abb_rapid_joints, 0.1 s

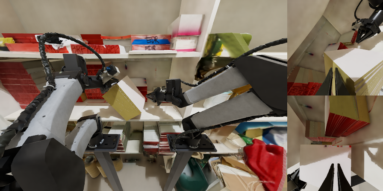R joints 27 59 10 31 -24 73, 240 -28 135, 58 76 -28, -4 -32 -95, 10. L joints 20 22 32 -35 57 68, 194 150 254, 75 -62 -23, -56 -42 -71, 8. Camera -247 0 413, 87 0 -49, 0 -100 0
T_ROB_R: MoveAbsJ [27.2,59.0,10.0,30.9,-24.5,73.2], vmax, fine, tool0;
T_ROB_R: g_MoveTo 9.9;
T_ROB_L: MoveAbsJ [20.5,21.6,31.9,-35.0,57.2,67.9], vmax, fine, tool0;
T_ROB_L: g_MoveTo 8.1;

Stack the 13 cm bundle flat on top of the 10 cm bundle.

T_ROB_R: MoveAbsJ [31.7,57.8,16.1,28.9,-28.8,74.1], vmax, fine, tool0;
T_ROB_R: g_MoveTo 10.2;
T_ROB_L: MoveAbsJ [10.6,20.2,28.9,-31.7,44.5,58.9], vmax, fine, tool0;
T_ROB_L: g_MoveTo 10.3;
